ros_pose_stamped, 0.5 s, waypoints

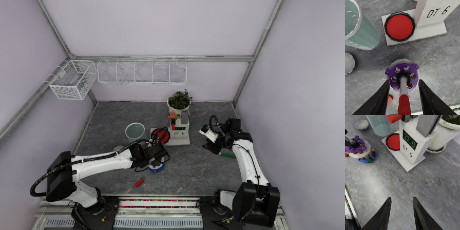R 270 -248 171, 38 53 -76, 82 -58 1, 43. L 216 33 126, 50 -9 -86, -18 -98 0, 55. Camera -132 -64 886, 64 0 -77, 0 -100 0
right_pose: {position: {x: 0.2696, y: -0.2477, z: 0.1714}, orientation: {x: -0.832, y: -0.432, z: -0.312, w: 0.156}}
right_gripper: {position: 0.0435}
left_pose: {position: {x: 0.2162, y: 0.0331, z: 0.1265}, orientation: {x: 0.961, y: -0.088, z: 0.260, w: 0.023}}
left_gripper: {position: 0.0553}

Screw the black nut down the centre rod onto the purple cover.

right_pose: {position: {x: 0.2696, y: -0.2476, z: 0.1715}, orientation: {x: -0.832, y: -0.432, z: -0.312, w: 0.156}}
right_gripper: {position: 0.0425}
left_pose: {position: {x: 0.2187, y: 0.0319, z: 0.1168}, orientation: {x: 0.961, y: -0.090, z: 0.259, w: 0.026}}
left_gripper: {position: 0.0550}
